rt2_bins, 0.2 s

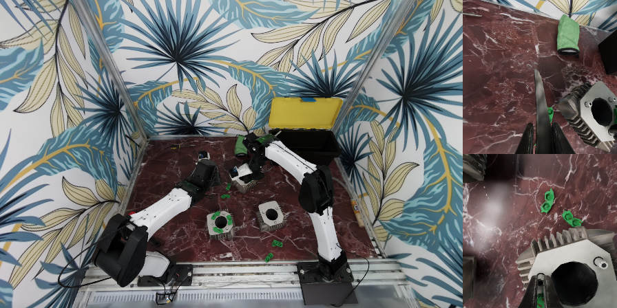R 355 -18 111, -14 31 -94, 93 37 -1, 7. L 366 131 157, 74 -21 -64, -1 -96 29, 17. Camera -102 69 880, 62 -2 -78, -2 -100 1

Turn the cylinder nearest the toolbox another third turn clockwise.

0 129 130 128 130 128 100 255 128 128 128 128 128 128 255
